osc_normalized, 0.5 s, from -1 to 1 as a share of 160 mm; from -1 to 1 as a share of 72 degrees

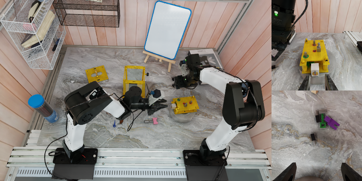R 385 -233 78, 37 10 -92, 19 -98 -2, 70. L 235 -120 120, 11 -98 -16, -99 -11 -1, 23. Camera -151 41 839, 54 -2 -84, 1 -100 2

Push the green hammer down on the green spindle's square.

[0.006, 0.005, 0.004, 0.006, -0.002, 0.000, -0.50, 0.000, 0.000, 0.000, 0.000, 0.000, 0.000, 0.49]
